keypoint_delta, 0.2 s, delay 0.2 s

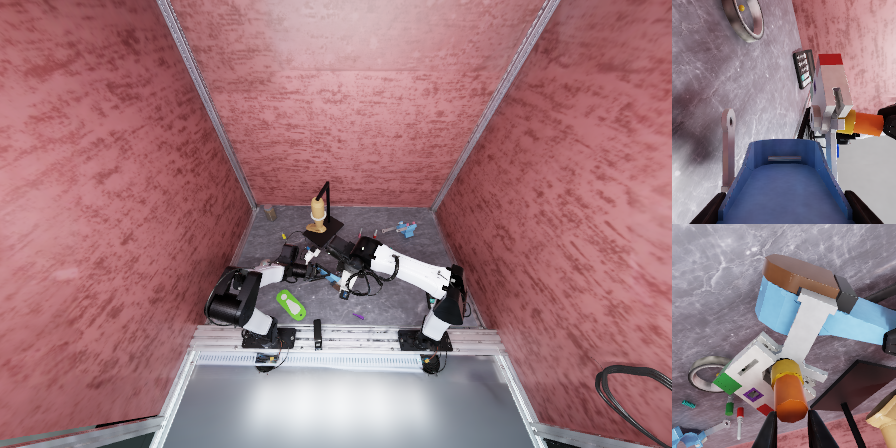R 59 691 344, -7 95 30, -96 -14 23, 18. L -36 765 355, 96 28 -3, 26 -93 -27, 68. Camera 873, 1 77 64, 100 -1 0

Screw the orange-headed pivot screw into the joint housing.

R498516501492498501527505493 L500500499489537513511462491
